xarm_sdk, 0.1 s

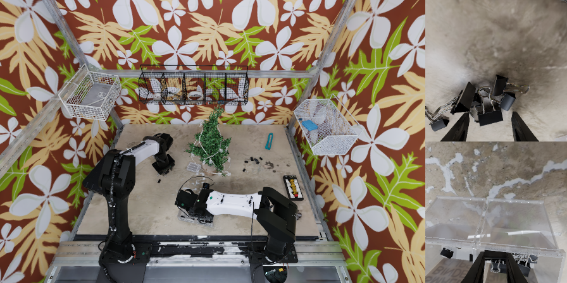R 160 -4 55, 27 6 -96, -15 -98 -10, 24. L 387 198 17, -1 0 -100, 65 -76 0, 44. Camera -116 -51 891, 64 0 -77, 0 -100 0
right.set_servo_cartesian([160.2, -4.2, 54.8, -174.0, -15.1, -10.5])
right.set_gripper_position(220)
left.set_servo_cartesian([387.5, 198.4, 17.5, -179.8, 0.3, 40.5])
left.set_gripper_position(411)

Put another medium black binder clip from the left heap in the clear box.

right.set_servo_cartesian([159.3, -9.3, 47.3, -175.7, -14.5, -10.0])
right.set_gripper_position(121)
left.set_servo_cartesian([387.5, 198.4, 17.5, -179.8, 0.3, 40.6])
left.set_gripper_position(413)
